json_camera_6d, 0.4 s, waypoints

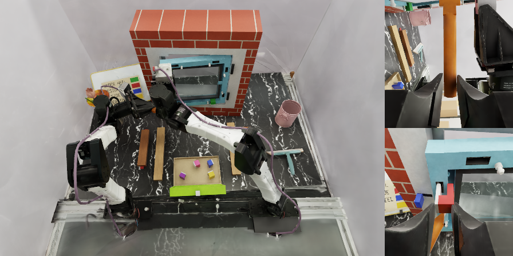R -103 -188 867, -4 -83 55, 100 -6 -1, 24. L -162 -91 883, 90 -39 20, 0 -44 -90, 17. Camera 964, -4 -52 -85
{"right": {"position": [-0.103, -0.188, 0.867], "rotation": [-0.039, -0.549, -0.835, 0.998, -0.058, -0.008], "gripper": 0.024}, "left": {"position": [-0.162, -0.091, 0.883], "rotation": [-0.440, -0.805, 0.399, 0.000, -0.444, -0.896], "gripper": 0.017}}

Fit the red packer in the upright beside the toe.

{"right": {"position": [-0.104, -0.195, 0.871], "rotation": [-0.038, -0.547, -0.836, 0.998, -0.060, -0.006], "gripper": 0.000}, "left": {"position": [-0.162, -0.091, 0.883], "rotation": [-0.440, -0.805, 0.399, 0.000, -0.444, -0.896], "gripper": 0.000}}
